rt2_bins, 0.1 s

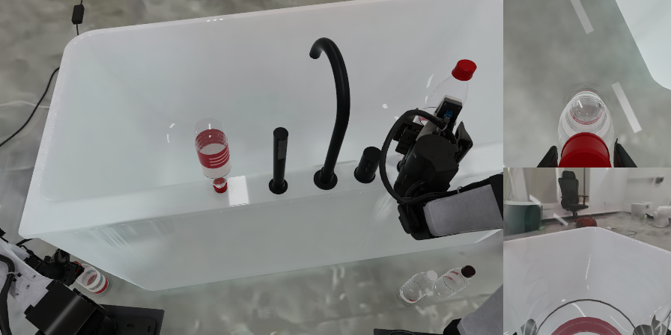R 423 -311 738, 91 -42 -2, -42 -91 1, 80. L 225 621 207, 41 -9 -91, -22 -97 0, 39. Camera -84 -4 1285, 56 8 -83, 9 -100 -4

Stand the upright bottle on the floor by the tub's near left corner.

0 128 128 128 128 129 128 75 128 128 128 128 128 128 178
